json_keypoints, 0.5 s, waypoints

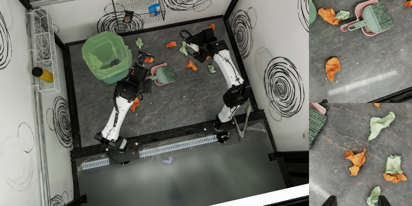R 413 -238 207, 35 13 -93, 65 -74 14, 43. L 254 111 319, 33 -25 -91, -27 -95 16, 61. Camera -103 135 1350, 24 -6 -97, -21 -98 1
{"right": {"points": [371.4, -253.8, 318.2, 392.5, -214.7, 202.4, 433.8, -261.7, 211.2]}, "left": {"points": [214.3, 141.1, 428.1, 242.7, 72.3, 325.6, 264.8, 149.0, 312.3]}}

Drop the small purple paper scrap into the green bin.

{"right": {"points": [371.7, -254.0, 318.0, 392.4, -214.6, 202.1, 434.1, -262.2, 211.0]}, "left": {"points": [78.7, 55.2, 351.5, 64.7, -8.1, 242.9, 113.1, 54.4, 229.8]}}
